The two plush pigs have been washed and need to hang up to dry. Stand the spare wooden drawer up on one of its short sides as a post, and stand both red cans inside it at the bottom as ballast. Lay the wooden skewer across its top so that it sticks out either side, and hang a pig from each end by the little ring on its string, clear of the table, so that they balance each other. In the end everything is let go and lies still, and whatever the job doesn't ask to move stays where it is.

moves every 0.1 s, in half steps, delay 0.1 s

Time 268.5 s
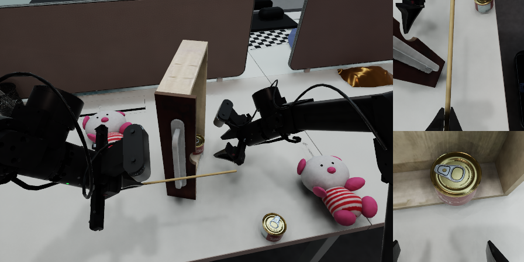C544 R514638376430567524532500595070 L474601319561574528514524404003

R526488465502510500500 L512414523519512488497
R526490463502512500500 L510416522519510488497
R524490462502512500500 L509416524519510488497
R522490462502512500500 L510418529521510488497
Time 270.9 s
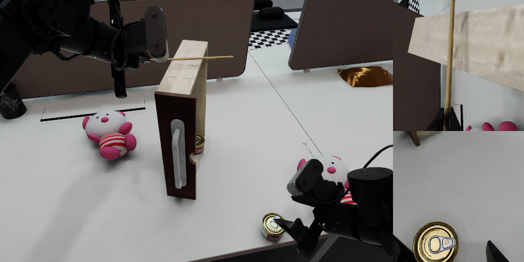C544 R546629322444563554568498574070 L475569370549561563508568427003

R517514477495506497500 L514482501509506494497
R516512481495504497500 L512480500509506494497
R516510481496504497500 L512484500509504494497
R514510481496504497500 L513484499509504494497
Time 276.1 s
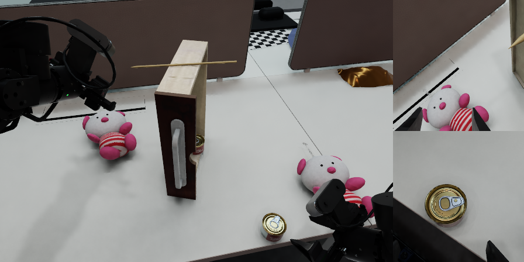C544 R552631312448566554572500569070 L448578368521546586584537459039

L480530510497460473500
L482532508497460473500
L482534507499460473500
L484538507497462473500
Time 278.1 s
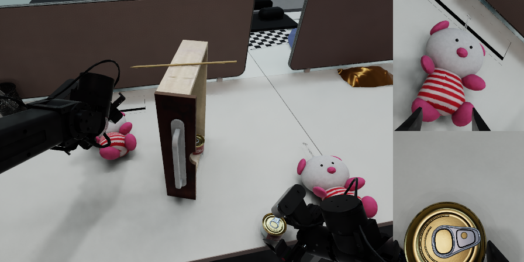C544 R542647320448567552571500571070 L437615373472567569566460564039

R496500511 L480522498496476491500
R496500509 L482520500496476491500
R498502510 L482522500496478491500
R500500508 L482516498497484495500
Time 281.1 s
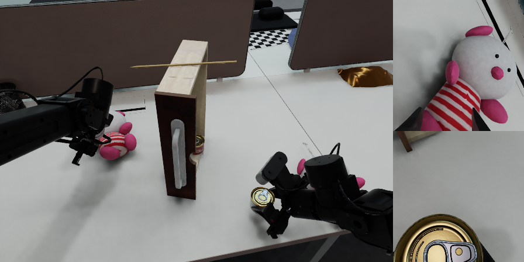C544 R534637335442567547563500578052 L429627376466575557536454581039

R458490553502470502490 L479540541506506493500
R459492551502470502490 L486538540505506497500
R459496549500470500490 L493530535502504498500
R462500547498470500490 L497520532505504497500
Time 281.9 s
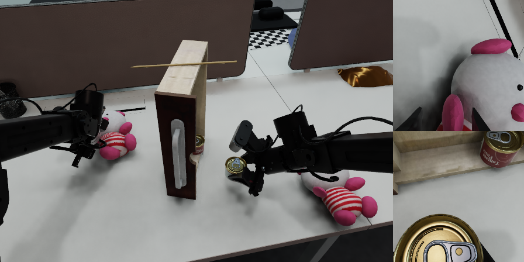C544 R521636355431566530539498592052 L423639385469575559535452580039

R486502507498486502490 L504502511
R487502503498488502490 L505496507502504498460
R487502505496488501490 L507492506502504498460
R487502505495490503490 L507492504502504498475
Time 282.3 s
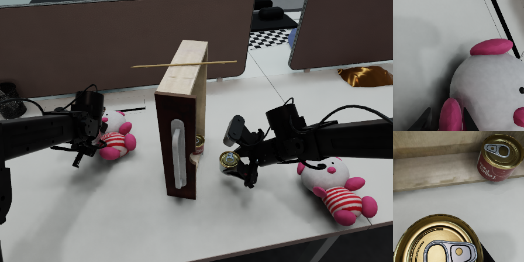C544 R518636359430566527533497594052 L422640386469575559536452580024

R489502502497490504490 L505492503502504498484
R493502496497492504490 L505492503502504498485
R492500498498492502490 L505492503502504498486
R490500500496492501490 L505492503502502498486
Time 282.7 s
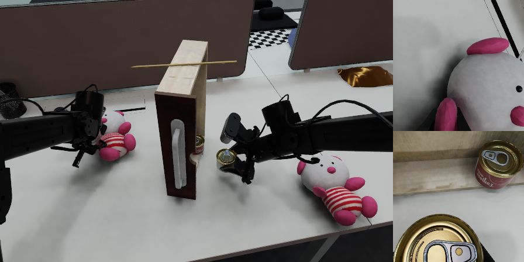C544 R516636362429566524530497595052 L422640386469575559536452580014

R489500502497490504490 L505492503
R493502494495492503490 L504492503
R496500491495494503490 L504494503
R498500489496496501490 L502496500
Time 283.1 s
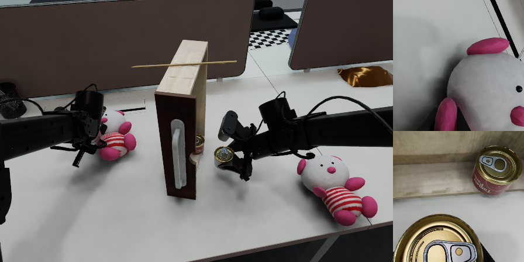C544 R515637364428566522527498596052 L423640386470575559536451580014

R498500489498496502490 L502496500
R498500489498496502490
R498500489498496502490
R498500489
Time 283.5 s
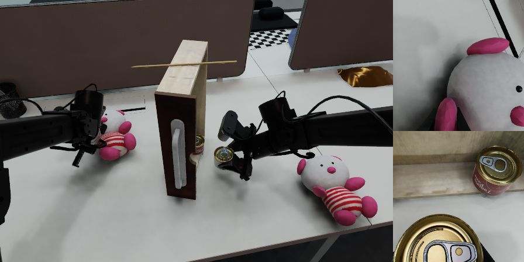C544 R515637364428566522527498596052 L423640386470575560536451579014

R500500492
R499500496
hold
hold
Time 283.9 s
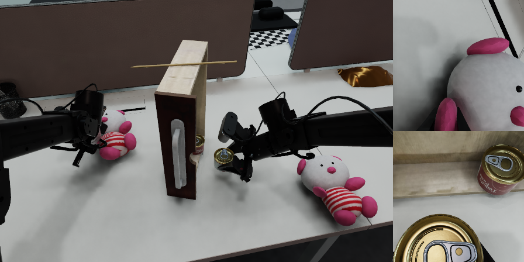C544 R515637363427566520526499597052 L423639386470574560536451579014

hold
L497474495500502500490
L496448491
L487450467498512502490
L479470443497520504490
L473498431495524503490
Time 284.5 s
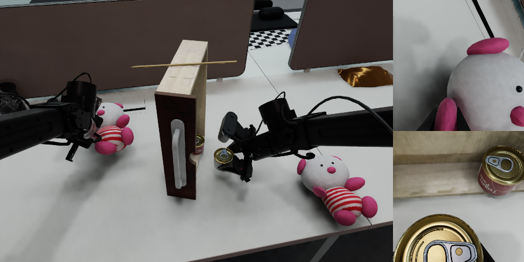C544 R515637363427566520526499597052 L422631382473574562540450577014

L477506436497526504490
L480504439497528504490
L480502439499530504490
L478502438500530502490
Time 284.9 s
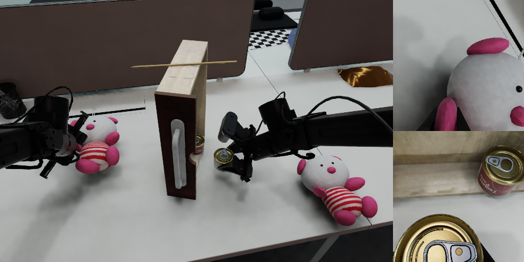C544 R515637363427566520526499597052 L417631368481575564552452571014

L480504439500528502490
R481508504500498502490 L482508437499528504490
R460518508 L482510437499530504490
R445522511 L481510437500530502490
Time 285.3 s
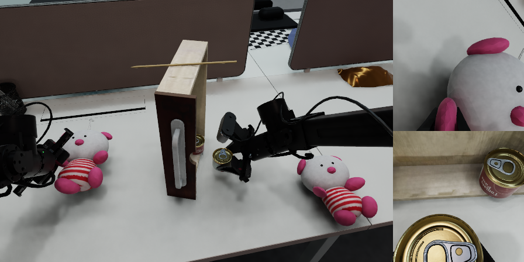C544 R514637363427566520525499597052 L413631357489574566562453563013

R444520515 L482510437500530502490
R449514520 L485506436500530502490
R453512521 L485502434498530502490
R472508517 L494504458496520501490
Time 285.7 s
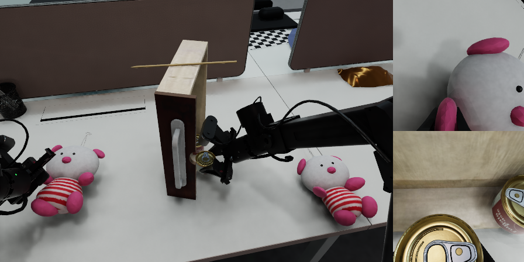C544 R502640364426565517522499598052 L407631343500574568574454550013

R481506514 L500512463496520499490
R483506515 L498518459496520497490
R479508512 L495518456496518497490
R488506510 L501514474496512497490
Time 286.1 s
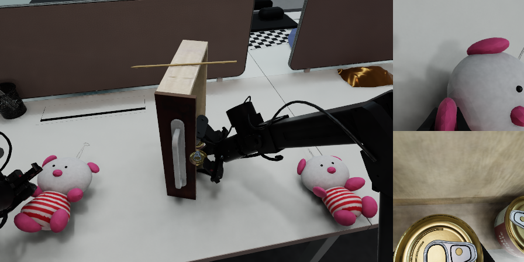C544 R497641365426565518523499597052 L405631336505574567579456543013

R492506511 L505520485498508498490
R493506513 L506526491499506496490
R491508512 L504526493499506496490
R492506511 L503522496501506496490
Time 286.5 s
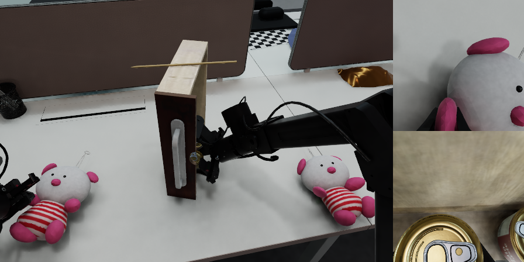C544 R495642365426565518523499597052 L404634333508575566581457540013

R496506511 L505518495
R496508509 L507516497
R496510509 L506518499
R496510509 L506522499
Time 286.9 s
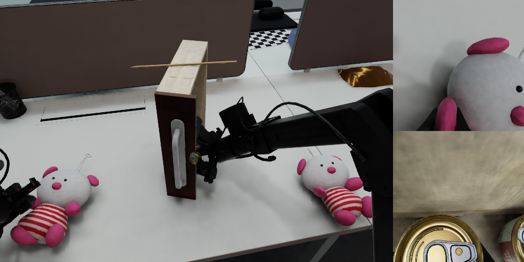C544 R494642365426565518523499597052 L404636332508575566581457539013

R498508510 L506518499
R500506512 L506512499
R500504512 L506508499
R500504510 L506508499
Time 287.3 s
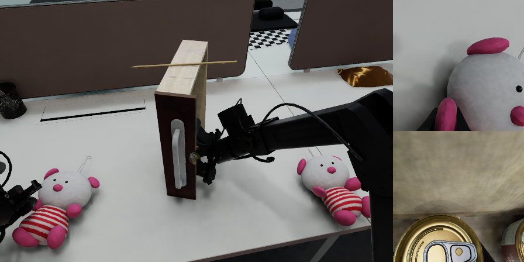C544 R493643365426565517523500597052 L404638332508574566581457539013

R502504509 L506506499
R502504509 L506506499
R501502506 L504504499
R501502504 L502504498
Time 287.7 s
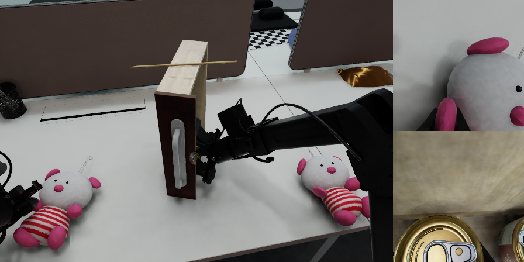C544 R493644366427565519524499597052 L405639332510574566581456538013

hold
hold
hold
hold
R500500500500500502515
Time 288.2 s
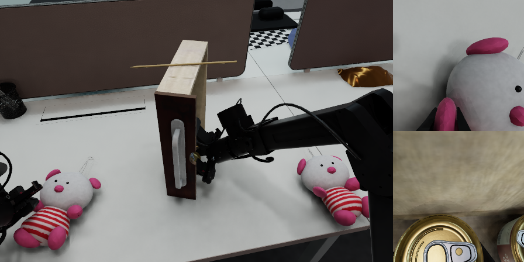C544 R493644366427565519524499597052 L405639332510574566581455538014

R500500500500500502515
R500500500500498500512
R501504496
R501504496
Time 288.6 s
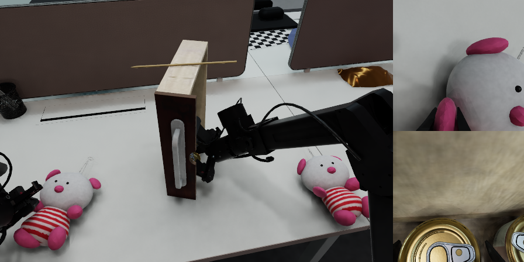C544 R493643367426565520525498597065 L405639332510574566581455538014

R501504496
hold
L498488489498500500527
L496476479500500500527
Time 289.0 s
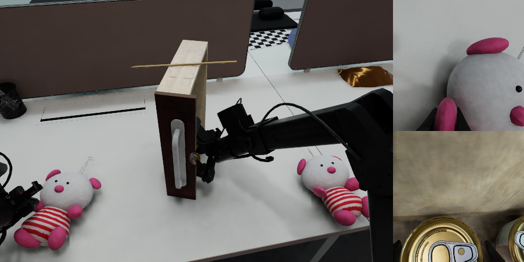C544 R493643367426565519524499597065 L405639332510575566581455538017

R524494495 L497460475497504504520
R547488489 L501452474494508507500
R564482487 L506450481490512510495
R568476488500502500500 L509452488485516513495
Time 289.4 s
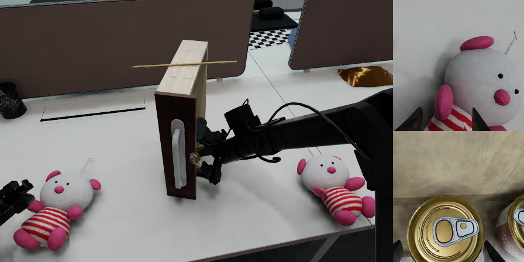C544 R499643365427566518524500597065 L405631328511576565583457536038

R572480488492508498470 L512464502482520517500
R573482493487516495470 L516474512480522518500
R571486503481524492482 L516484520479522520500
R568488506475530491500 L515488524481522521500
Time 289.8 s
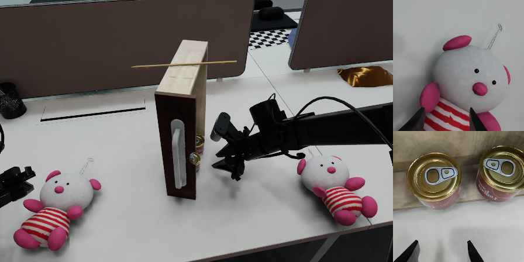C544 R512639365429567520531504595037 L407623330512582556591468527035

R565492510474536488500 L515492526481522521500
R563490511474536488500 L515494528481522521500
R563490513474536488500 L515498528481524521500
R565490513474536488500 L514500530481524521500
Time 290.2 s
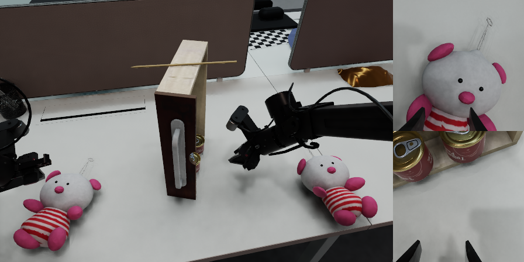C544 R523637366437574522548515587036 L411621336511588547596479517035

R565490512474536488500 L516502530481524521500
R565488510474536488500 L516504530481524523500
R570486508474538488500 L517506528481524521500
R572488507472538488500 L515506528483524521500
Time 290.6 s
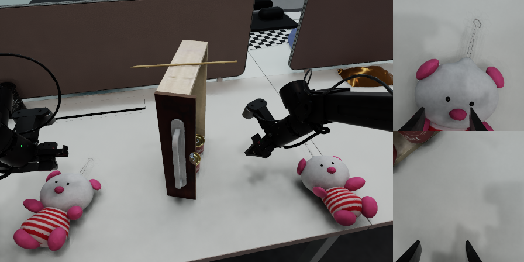C544 R536634370448582523569525568036 L415622344507593535600493499035

R572488507472536488500 L515506528483524521500
R572490507472536488500 L515504528483524523500
R572492507470536488500 L515504526483524523500
R572490507470536488500 L515504526483524523500
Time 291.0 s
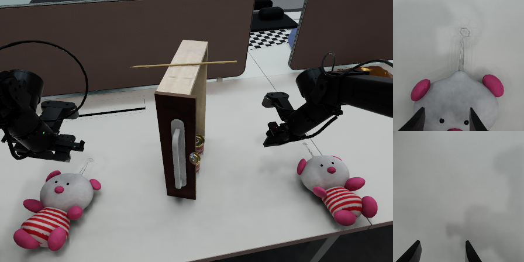C544 R549631373458588520583530547036 L419623351501597526599503483035

R570490506470536488500 L515504526483524521500
R566490506472536488500 L514504523483524523500
R566490506472536488500 L512502521485524523500
R564490505472534488500 L512502519485522521500
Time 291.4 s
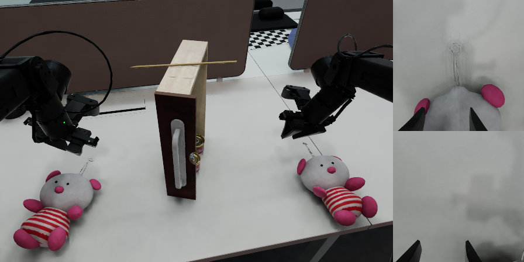C544 R562628376467593514593530522036 L423624358494598517594512467035

R543494499479524492500 L504500509489514514500
R536498495481520492500 L501500504491510512500
R533496499483520492500 L501498504493510513500
R537496500486520491500 L503500507493510513500
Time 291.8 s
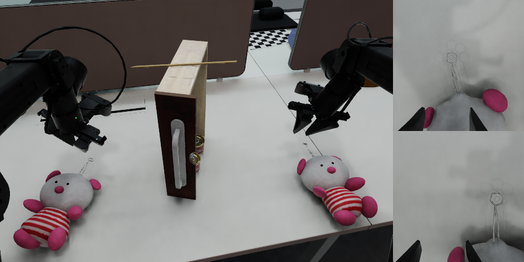C544 R569626378471596508596528506036 L425624361489598513589516458035

R527498496489514494500 L502500502494508511500
R524500495489512494500 L498498500494506509500
R519500496491510496500 L498498500494506509500
R521500496491510494500 L500498502496506509500
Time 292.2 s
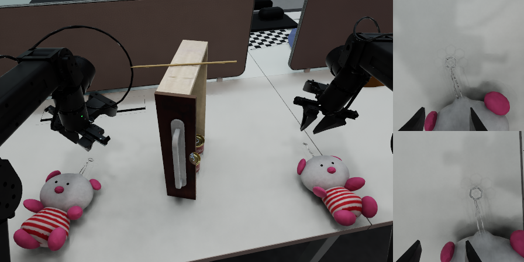C544 R574625379475597504596526494036 L427625363485598511586518452035

R521498496491510494500 L500498500496504509500
R519500496491510494500 L500498502496504509500
R522500494491510494500 L500500502496506509500
R518500493493508494500 L498500500496506509500
